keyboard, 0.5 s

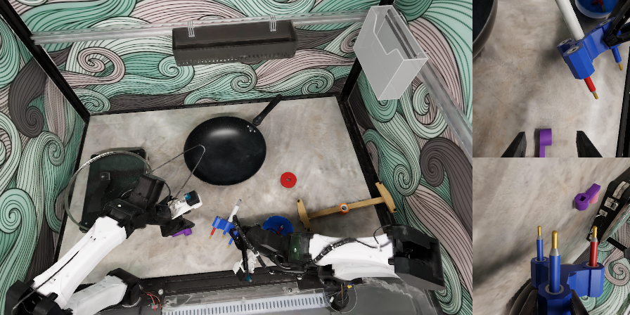R -23 867 251, -65 62 44, -71 -70 -6, 24. L -167 831 286, 58 80 18, 35 -5 -94, 42. Camera 968, -2 86 52, 100 3 0

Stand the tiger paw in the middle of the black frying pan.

R> x24 L> d46 r33 w15 k9 q6 j6
